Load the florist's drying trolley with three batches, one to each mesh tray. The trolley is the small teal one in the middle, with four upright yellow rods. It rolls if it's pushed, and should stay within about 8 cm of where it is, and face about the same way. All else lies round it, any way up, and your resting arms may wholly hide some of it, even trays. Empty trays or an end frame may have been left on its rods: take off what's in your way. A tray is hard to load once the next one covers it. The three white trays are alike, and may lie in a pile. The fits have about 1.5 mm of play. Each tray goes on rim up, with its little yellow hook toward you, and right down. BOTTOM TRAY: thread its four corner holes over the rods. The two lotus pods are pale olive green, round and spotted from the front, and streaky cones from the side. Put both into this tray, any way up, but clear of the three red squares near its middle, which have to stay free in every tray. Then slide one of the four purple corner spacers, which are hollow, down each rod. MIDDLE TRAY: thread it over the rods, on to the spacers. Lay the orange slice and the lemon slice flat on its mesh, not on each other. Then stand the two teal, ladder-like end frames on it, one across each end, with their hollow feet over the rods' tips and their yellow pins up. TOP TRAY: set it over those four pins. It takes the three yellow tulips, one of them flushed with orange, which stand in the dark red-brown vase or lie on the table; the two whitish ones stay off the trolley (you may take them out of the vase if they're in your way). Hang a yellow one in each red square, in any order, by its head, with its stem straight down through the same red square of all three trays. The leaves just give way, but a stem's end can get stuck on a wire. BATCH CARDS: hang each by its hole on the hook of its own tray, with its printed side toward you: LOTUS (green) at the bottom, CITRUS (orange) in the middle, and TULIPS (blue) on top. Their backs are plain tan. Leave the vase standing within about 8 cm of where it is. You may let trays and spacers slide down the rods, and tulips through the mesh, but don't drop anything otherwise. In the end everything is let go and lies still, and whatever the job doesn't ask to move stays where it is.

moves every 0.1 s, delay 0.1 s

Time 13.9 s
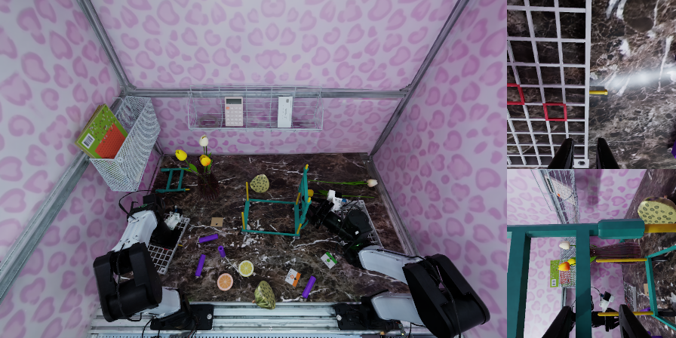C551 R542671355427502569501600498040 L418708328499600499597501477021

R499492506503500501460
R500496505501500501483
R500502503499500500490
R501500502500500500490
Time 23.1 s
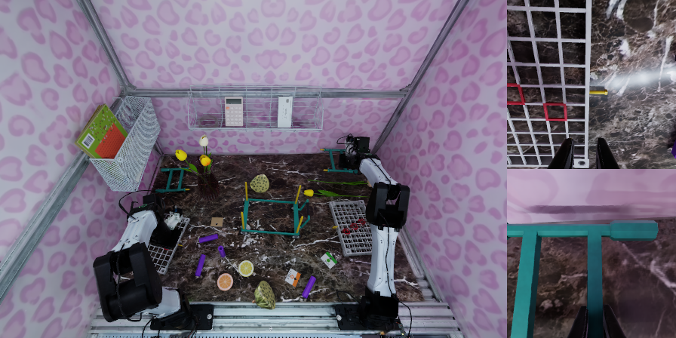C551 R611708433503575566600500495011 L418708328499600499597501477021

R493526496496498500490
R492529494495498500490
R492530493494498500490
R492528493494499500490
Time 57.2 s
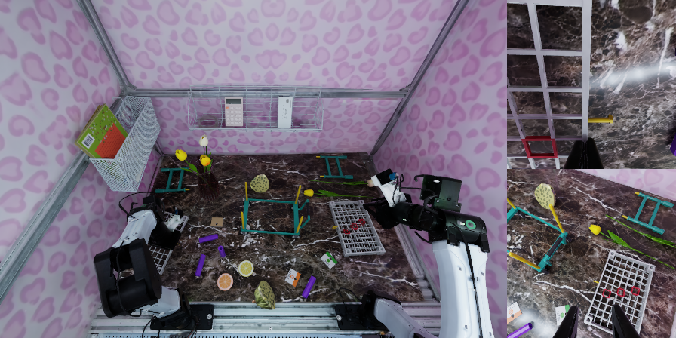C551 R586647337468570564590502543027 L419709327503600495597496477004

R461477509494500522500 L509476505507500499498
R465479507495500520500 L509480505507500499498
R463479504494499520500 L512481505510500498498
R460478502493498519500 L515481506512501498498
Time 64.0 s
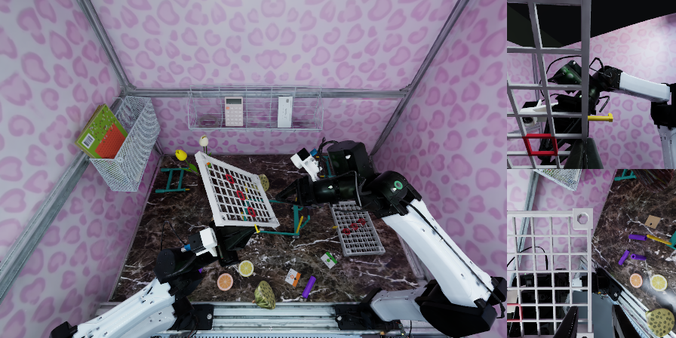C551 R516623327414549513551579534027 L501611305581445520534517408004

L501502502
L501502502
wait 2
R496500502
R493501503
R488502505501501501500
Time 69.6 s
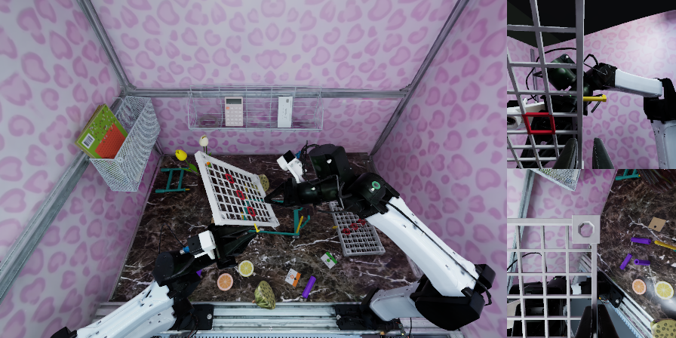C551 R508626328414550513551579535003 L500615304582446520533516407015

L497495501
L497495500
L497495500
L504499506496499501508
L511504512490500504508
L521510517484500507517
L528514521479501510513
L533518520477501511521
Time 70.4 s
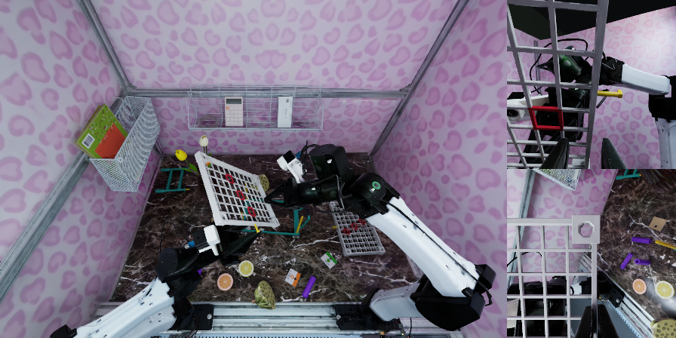C551 R508626328414550513551579535003 L503616307584451525534511406031

L534521519476501513515
R496504499 L538528518475501515520
R491508496498497499498 L542538520472501519513
R488511493497495498497 L546549519471501523513
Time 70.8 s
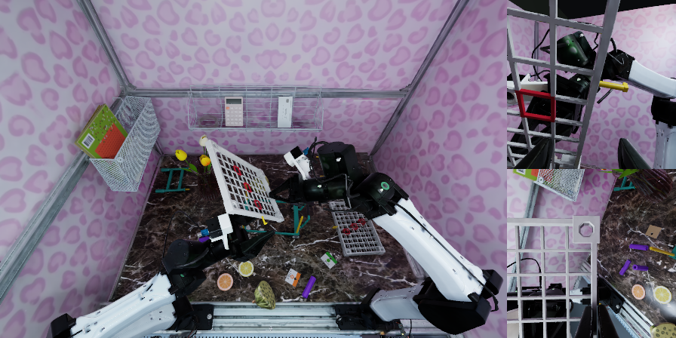C551 R511624331414548519552579534004 L509615310586459530533499405057

R487510491497493499497 L546556516471501525507
R485509486496491500497 L550568510470502529505
R482508482496489500496 L544569507474504527500
R479506479496487501496 L538571503479506525500
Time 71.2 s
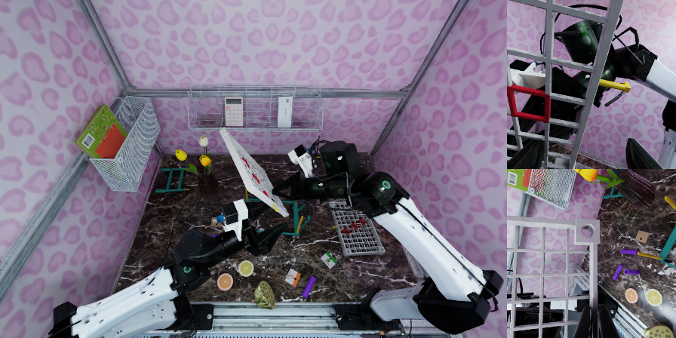C551 R514625334418551525556577531005 L515614314586469541538486409067

R477503478497486503496 L533571499482508523500
R476501477497486504496 L532570498484509522500
R475499477498486504496 L531568498485509522500
R475497477498486505496 L531567497485510521500
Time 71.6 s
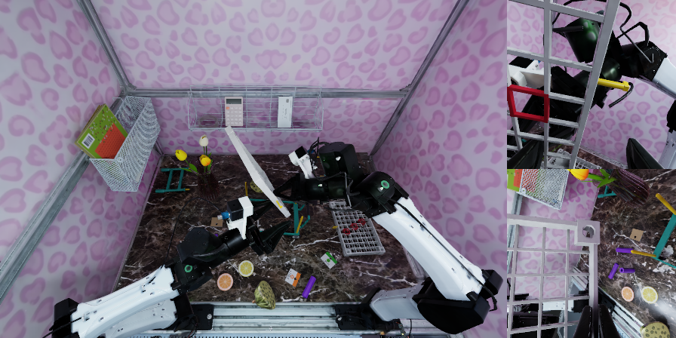C551 R514627334419553525559576529005 L516615315586472543540483410068

R475496477498485505496 L531567497485510521500
R475496477498485505496 L531566497486510521500
R475496477498485505496 L531566497486510521500
R475496477498485505496 L531566497486510521500
R475496477498485505496 L531566497486510521500
R475496477498485505496 L531566497486510521500
R475496477498485505496 L531566497486510521500
R475495477498485505496 L500500500500500500500
R475495477498485505496
R475495477498485505496 L501504500
R479497478498486504496 L504506500
R481500479497487503496 L506509500498501502500
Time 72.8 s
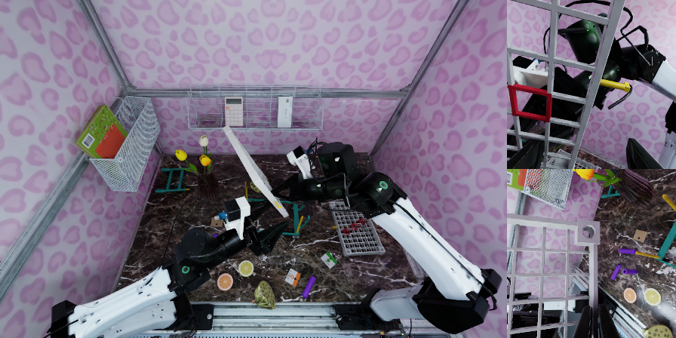C551 R513626334418551525557576530005 L515614314586472543540483410068

R482501479497487503496 L505510499498501502500
R483502479496487502496 L505511499498501503500
R484503480496487502496 L505512499498501503500
R485504481496488502496 L506512500498501503500
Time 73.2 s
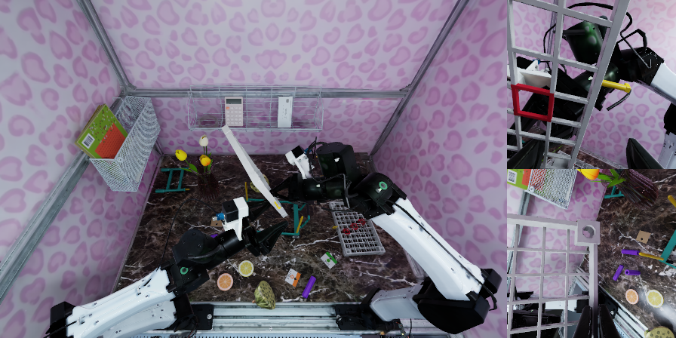C551 R512625333417550524556577532005 L514613314585471543540483410068

R485504481496488501496 L507513501498501503500
R486504482496489501496 L507513502498501503500
R486504483496489501496 L507513502498501504500
R486504482496489501496 L505514501498501504500
R486504482496489501496 L504515500498501504500
R486504483496489501496 L501516498498501504500
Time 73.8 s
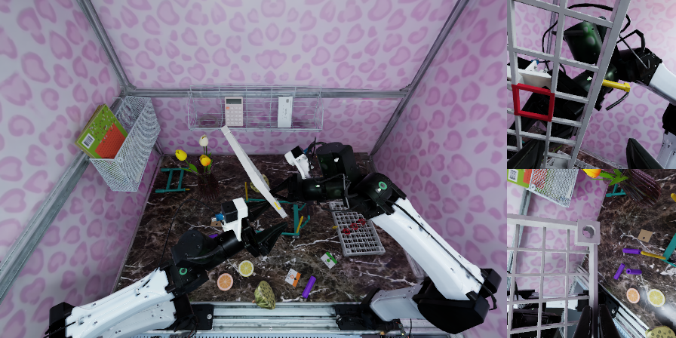C551 R511625333416550523555577532005 L514613313586471543539483410068

R487504484496490501496 L499518498497501504500
R489503485496490501496 L497518498497501504500
R492501487497492501496 L497518499497501504500
R496499490499494501496 L496518499497500504500
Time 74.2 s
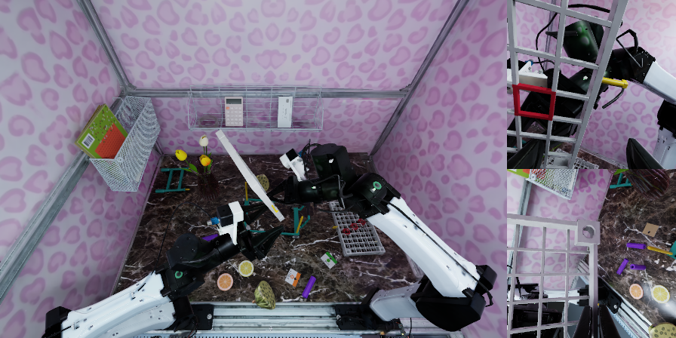C551 R508627330415550517553578533005 L512614311586471542538483409068

R499498494500497501496 L495518500497499504500
R501497497 L494518501497499504500
R503497503 L494520502496498505500
R504497507502503500496 L494521503496498505500
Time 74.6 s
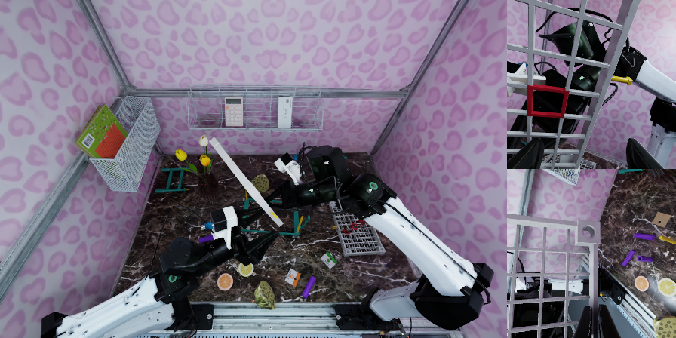C551 R507627327414550510550580534005 L509615309587470540536484408068

R504497507502504500496 L493519503496498504500
R505498509502505499496 L492516500497499503500
R505498510502505499496 L492513496497500503500
R505498509502505499496 L489513493498501502500
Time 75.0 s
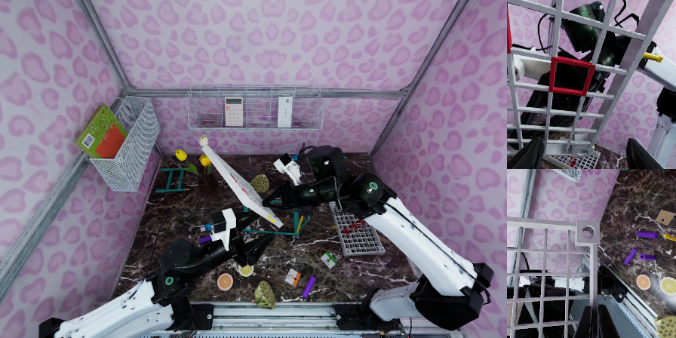C551 R506627326413549508549580535004 L507620310587476543540483410068

R504498508502504499496 L486513491498501502500
R503499507502504499496 L487514492498501502500
R502499504 L488512493498501502500
R501500502 L492511494498502502500
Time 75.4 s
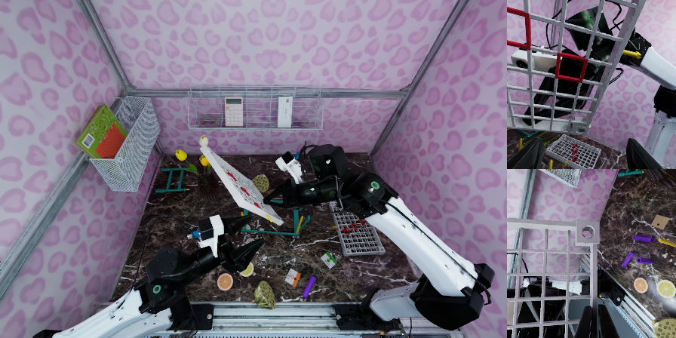C551 R507626328414550512550579535004 L500620307586474544541483410068

L495513495497502502500
L496510494498503501500
L495507494
L495504494499502499500
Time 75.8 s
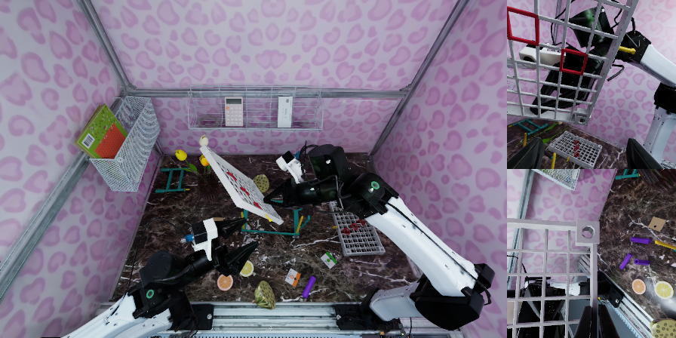C551 R507627328415550513551578535004 L497622306586475545541483411068

L495503494
L498504495
L500505497
L502505498
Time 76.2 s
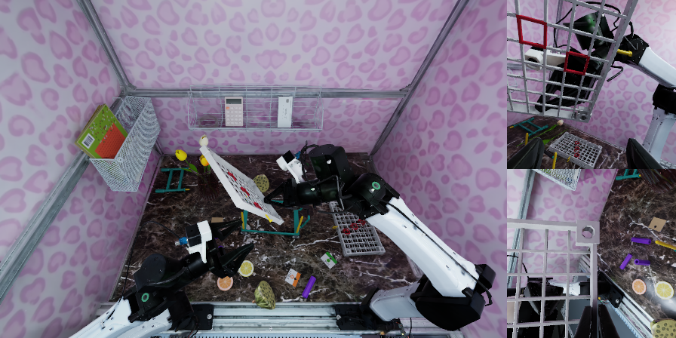C551 R507626328414550513551578535004 L495622305586474545541483411068

L502505498
L502504498
L502503497
L502502498
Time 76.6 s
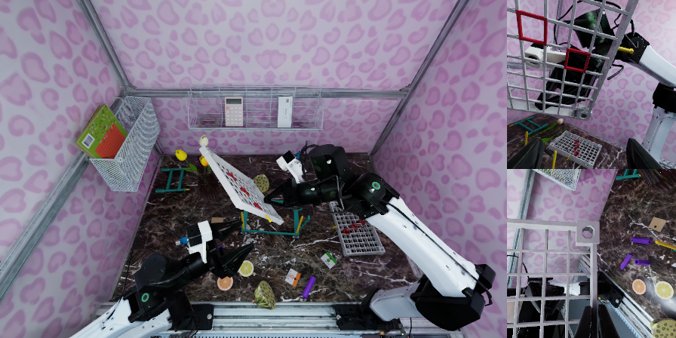C551 R507626328414550513551578535004 L495622305586475545541482411068

L501501498
hold
hold
hold
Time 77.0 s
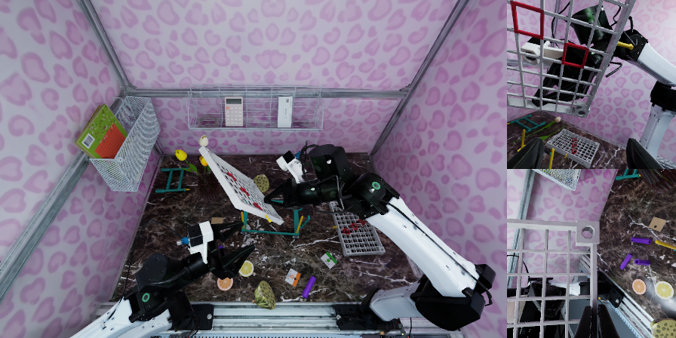C551 R507626328414550513551578535004 L496623305587475543540482410068

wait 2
L504506501496501501506
L509515502491501503506
L515526504485502507515
L520537506479502510512
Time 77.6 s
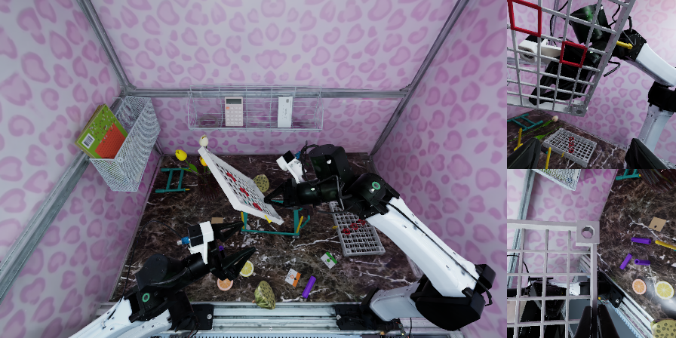C551 R507626328414550513551578535004 L497624304588477542538479410076

L522543507477501513513
L520543504477501513507
L518540500478500513505
L516537498479499513500
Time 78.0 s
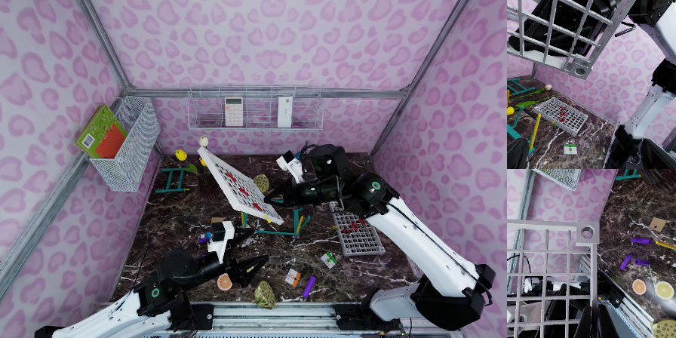C551 R507626328414550513551578535004 L504638304591498541537465414091

L514536495480498514500
L512534495481497514500
R503509506500504496497 L509534494482496515500
R507517513500508492497 L507536493482495515500
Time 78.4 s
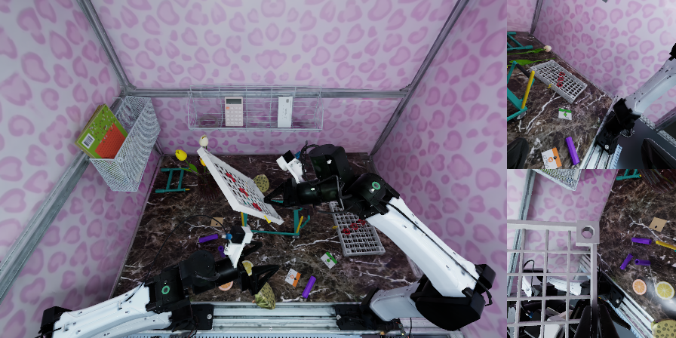C551 R507626328414550513551579535004 L510651301591521536542454422092

R513527521501513485497 L505537491484495517500
R517536528501517480497 L502537489485494518500
R521542530500518477497 L499536488487493519500
R522543532501518475497 L497536488488493519500
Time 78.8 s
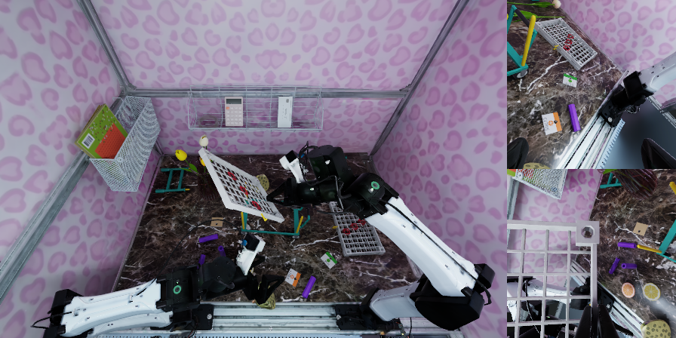C551 R510631332421557522561573531004 L512665295585543531551450430092

R525540530502518475497 L492537488490492520500
R528536528503517474497 L490537488492491521500
R531531527504516474497 L486535487494491522500
R533529526504515474497 L484531488497490522500
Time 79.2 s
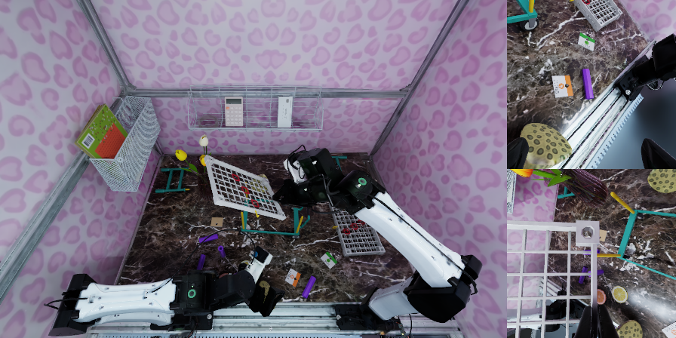C551 R516641340439572533579558519004 L511679289571565527564456437092

R535528524505515473497 L479529490500490523500
R537527522504514472497 L476529491503490523500
R538524521505513472497 L475525493506490522500
R539521520505513471497 L475522495509491522500
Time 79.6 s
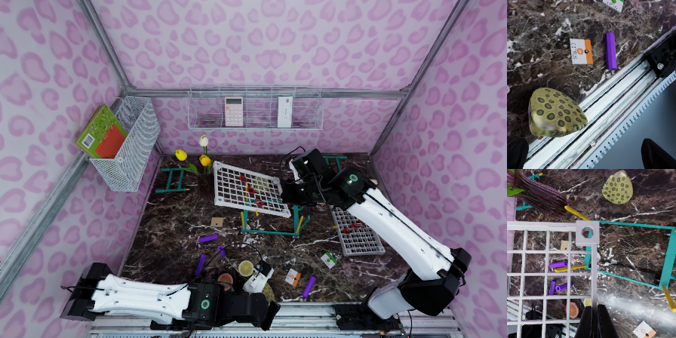C551 R523649346460581542591540510003 L507690282553580527575470441092

R541519518505512471497 L480517497510493518500
R542516517505512470497 L485513498511496515500
R542513516505511470497 L491511503510497510500
R541510514505510471497 L497509506509498507500
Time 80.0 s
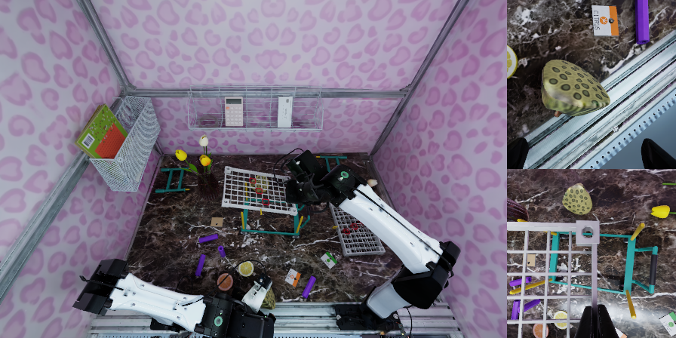C551 R532654350483586548598519501003 L502698277537587533580488441092

R533507511504507476497 L499504508507498504500
R529506510504506479497 L498504510506498503500
R526505511504505480497 L497506512506498503500
R521504509504504483497 L496506512506498504500
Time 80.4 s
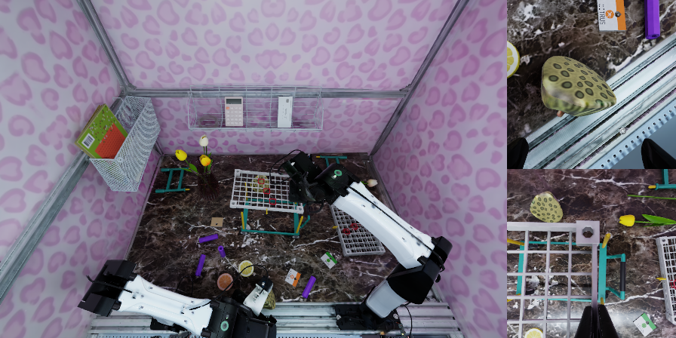C551 R539656353500585552600502496003 L502700277534587535581492442092

R518508507502504485497 L495506511506498504500
R515510505501503487497 L495503509506499504500
R514512504501503488497 L495502509506499503500
R513516502499502489497 L494502509506499504500
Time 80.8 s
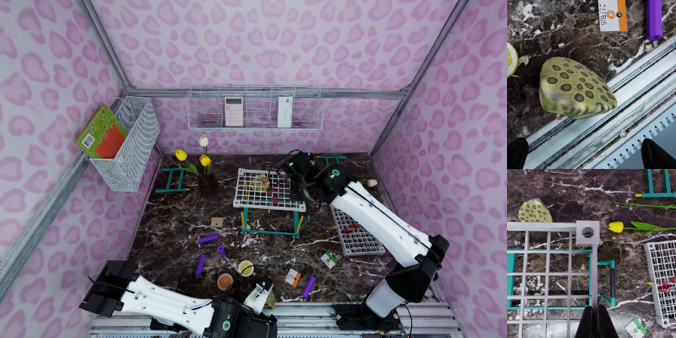C551 R541656355507584555600496493003 L502701278534587535581492442092

R512516501499502489497 L494502509505499504500
R512514501499501490497 L494502508505499504500
R512511501500501490497 L495501506503500503500
R511508501500501491497 L496501503502500502500
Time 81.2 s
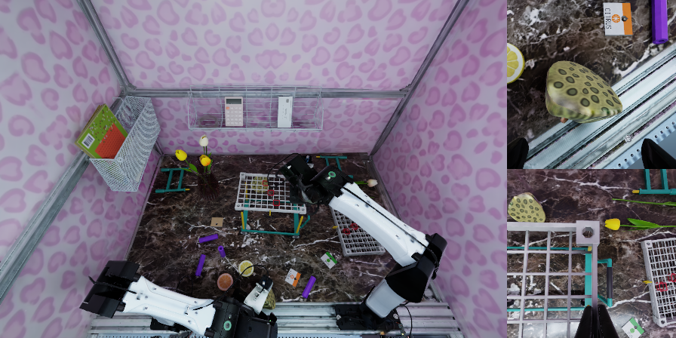C551 R542660355509584553600493493003 L502701279532587538582495443092

R511505501501501492497 L497500502
R510503501501501492497
R511503501501502492497
R511501501501502492497
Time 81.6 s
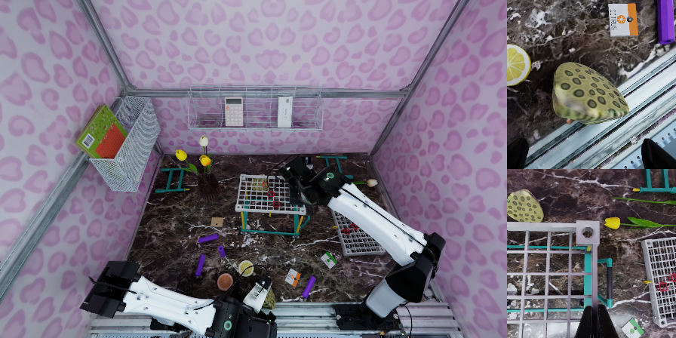C551 R542661355510584553599493493003 L501701280531586540582497443092

R511501501501501492497
R509502500500501493497
R507503499499501494497
R505504498499500496497
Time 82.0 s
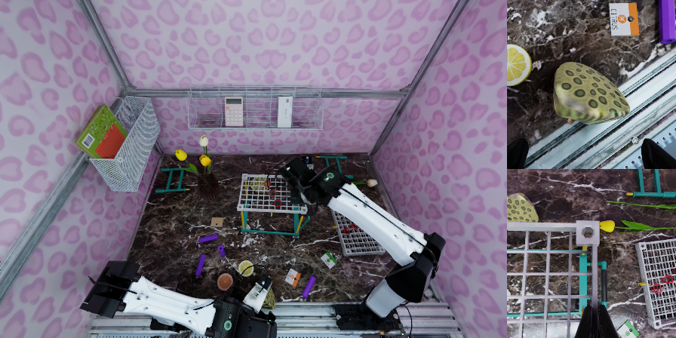C551 R544660355514583554599489492003 L501701280530586540582498443092

R502503499
R500503499
R499502499
R499502500
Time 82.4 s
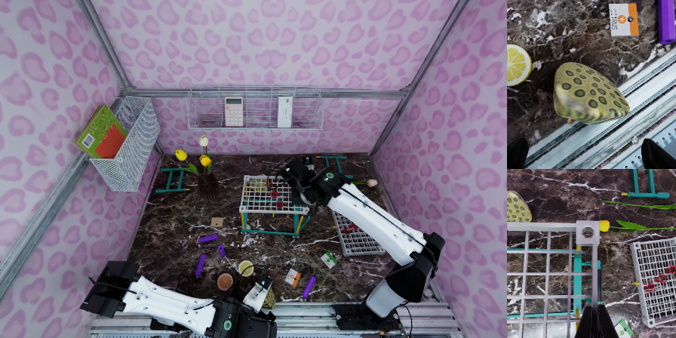C551 R545661355516583554599486492003 L501701280531586540582497443092

R499502500
R499502500
hold
hold
hold
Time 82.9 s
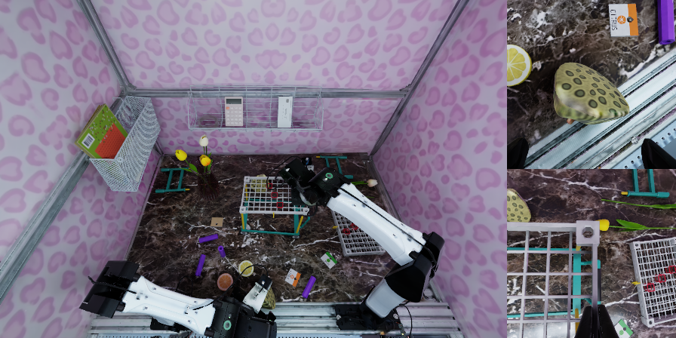C551 R545661355517583553599485492003 L501701280531586540582497443092

hold
R498501502500500502497
R497503504501501504497
R496506505501500506497
R495507505501500507497
R494506505502500509497
R496503505503500509497
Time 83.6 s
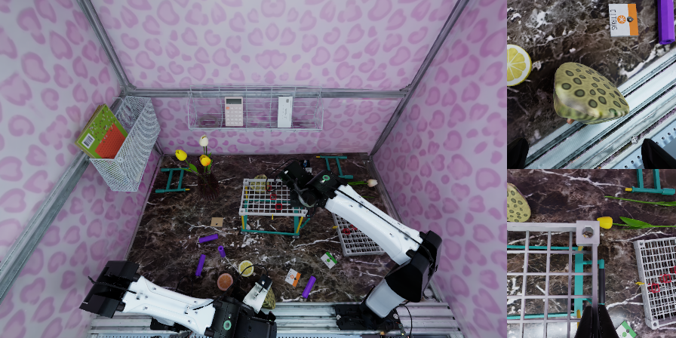C551 R544665355516584553599486493003 L501701280531586540582497443092

R497498504503500509497
R499495502503500508497
R499493501503500508497
R499493501503500508497
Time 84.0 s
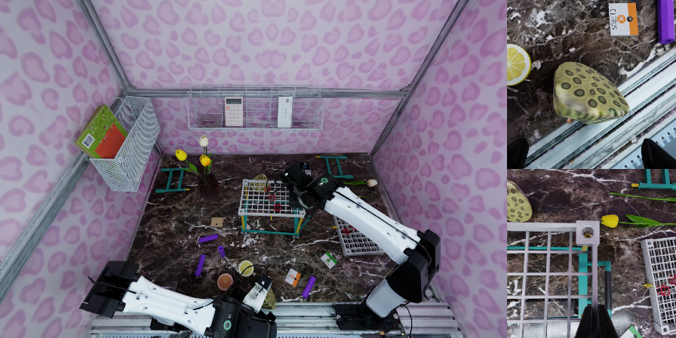C551 R544669356513584553599489492003 L501701280531587540582497443092

R501494500502500507498
R502495500502500506497
R502494500502500506498
R501491500502500505497
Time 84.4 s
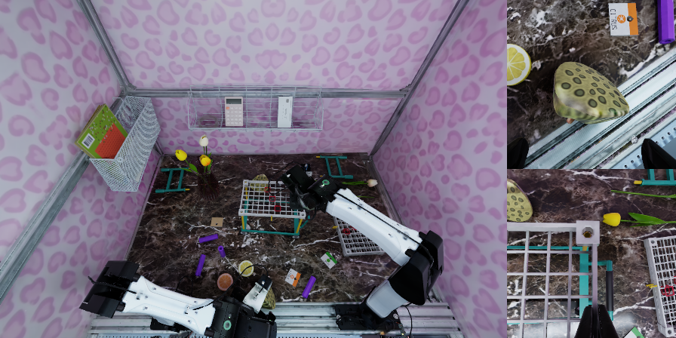C551 R544671356511584552599491492003 L501701280531587540582497443092

R501490500502500505497
R501489500502500504497
R501489500502500504497
R501489500502500504498
R501489500502500504498
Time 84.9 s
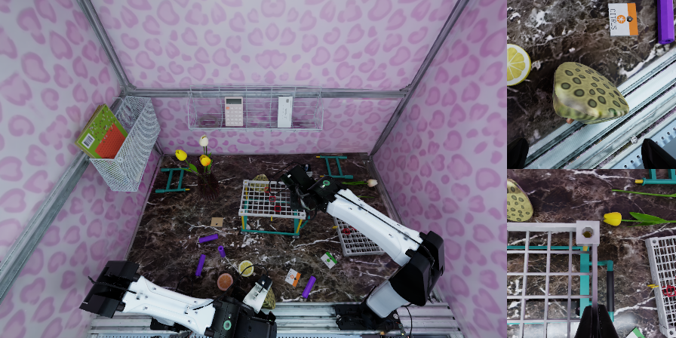C551 R544671356510584552599493492003 L501701280531587540582497443092

R500492500502500503498
R500495500
hold
R498501501
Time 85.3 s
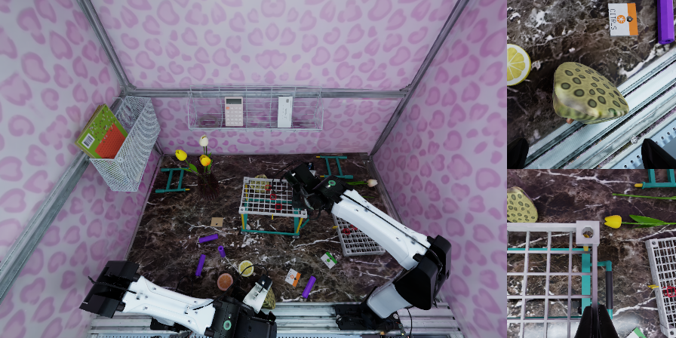C551 R545668356508584554600496492003 L501701280531586540582497443092

R498501501
R499501501
R499501501
R499501501
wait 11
R499503501
R499505501
R499507501500500501498
R500509501
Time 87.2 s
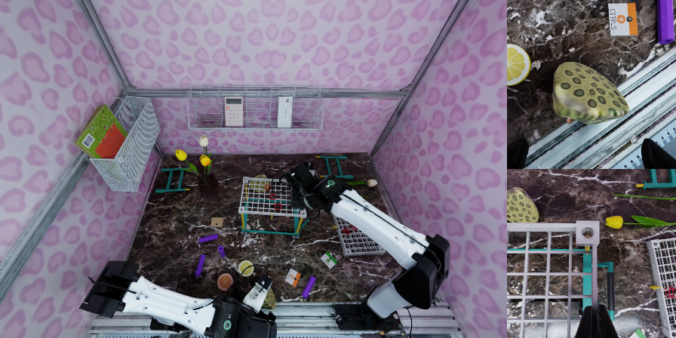C551 R544669356507584554600496492003 L501701280531586540582497443092

R501511500
R500510500
R500509500
R501509500
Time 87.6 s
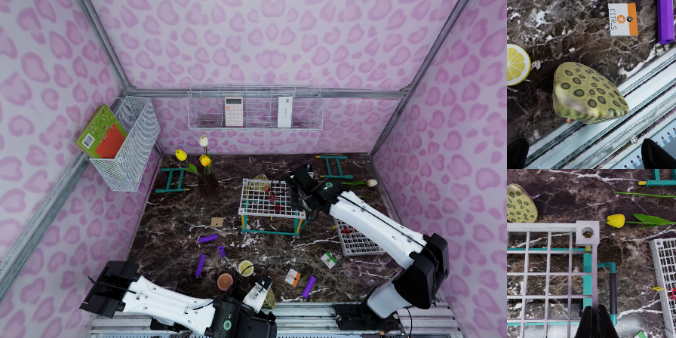C551 R544672356507584554600496492003 L501701280531586540582497443092

R502508499
R502509499
R502507500
R502507500
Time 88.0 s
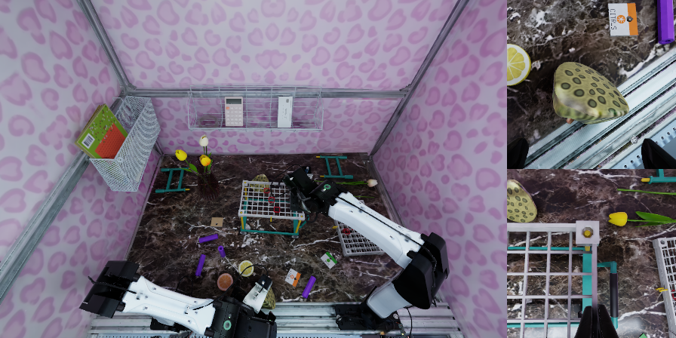C551 R544674356507584554600496493003 L501701280531586540582497443092

R502507499
R502506499
R502504499
R502502499
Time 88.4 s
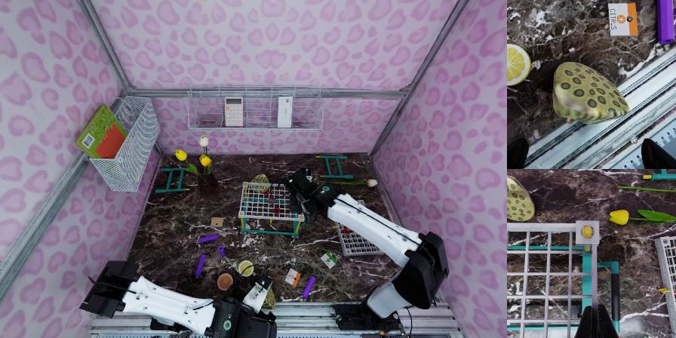C551 R544677356507584554600496493003 L501701280531586540582497443092

R502500499
R502500499
R503499499
R503499499
R503499498
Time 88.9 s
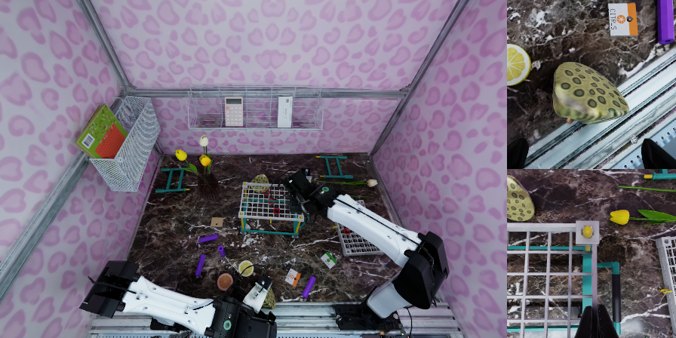C551 R544677357507584554600496493003 L501701280531586540582497443092

R502498499
R502497499
R502496499
R502497499
